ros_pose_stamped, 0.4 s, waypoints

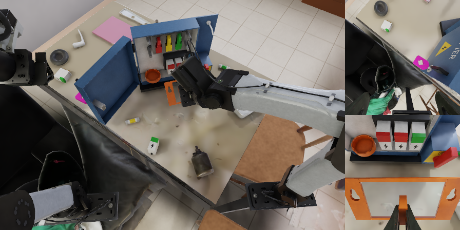R 325 -43 130, 63 8 -77, 18 -98 5, 10. L 266 359 304, 46 2 -89, 2 -100 -1, 92. Camera -60 53 693, 46 -5 -88, -6 -100 2
right_pose: {position: {x: 0.3249, y: -0.0426, z: 0.1298}, orientation: {x: -0.936, y: -0.096, z: -0.338, w: 0.006}}
right_gripper: {position: 0.0098}
left_pose: {position: {x: 0.2655, y: 0.3585, z: 0.3039}, orientation: {x: -0.971, y: -0.009, z: -0.239, w: 0.008}}
left_gripper: {position: 0.0922}

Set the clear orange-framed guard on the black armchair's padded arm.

right_pose: {position: {x: 0.3111, y: -0.0481, z: 0.0885}, orientation: {x: -0.991, y: -0.093, z: -0.100, w: 0.011}}
right_gripper: {position: 0.0000}
left_pose: {position: {x: 0.2655, y: 0.3585, z: 0.3039}, orientation: {x: -0.971, y: -0.009, z: -0.240, w: 0.008}}
